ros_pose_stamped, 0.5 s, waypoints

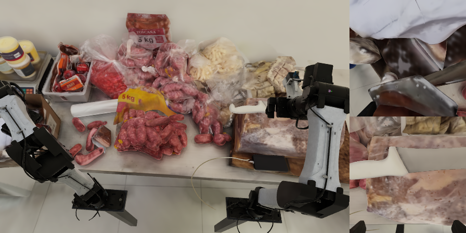R 275 -355 306, 43 0 -90, -1 -100 0, 94. L 193 592 206, -2 38 -93, 95 -29 -14, 67. Camera -159 -8 914, 54 4 -84, 6 -100 0
right_pose: {position: {x: 0.2750, y: -0.3549, z: 0.3057}, orientation: {x: 0.975, y: -0.006, z: 0.223, w: 0.001}}
right_gripper: {position: 0.0943}
left_pose: {position: {x: 0.1934, y: 0.5921, z: 0.2062}, orientation: {x: -0.797, y: -0.572, z: -0.105, w: 0.162}}
left_gripper: {position: 0.0674}

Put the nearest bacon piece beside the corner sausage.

right_pose: {position: {x: 0.2751, y: -0.3549, z: 0.3057}, orientation: {x: 0.975, y: -0.005, z: 0.223, w: 0.000}}
right_gripper: {position: 0.0942}
left_pose: {position: {x: 0.2235, y: 0.5487, z: 0.2155}, orientation: {x: -0.943, y: -0.264, z: -0.172, w: 0.103}}
left_gripper: {position: 0.0564}
